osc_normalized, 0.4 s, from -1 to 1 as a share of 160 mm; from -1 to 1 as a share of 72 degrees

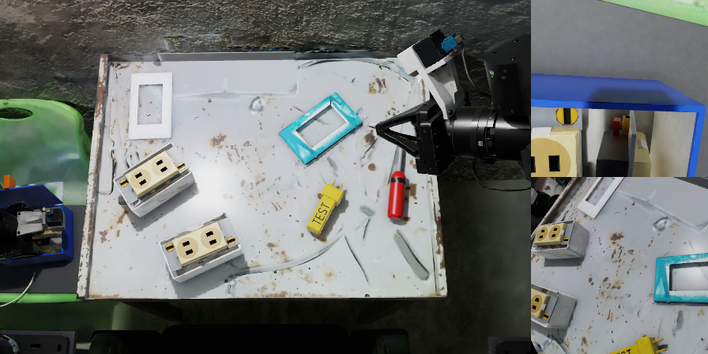R 280 -132 844, 27 76 -58, 63 -60 -49, 0. L 243 519 326, -7 -28 -96, -98 -18 12, 45. Camera -1 -8 1504, 31 4 -95, 1 -100 -3

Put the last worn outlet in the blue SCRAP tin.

[0.000, 0.000, 0.000, 0.000, 0.000, 0.000, 1.00, -0.005, -0.005, 0.051, -0.001, 0.002, 0.000, 0.04]
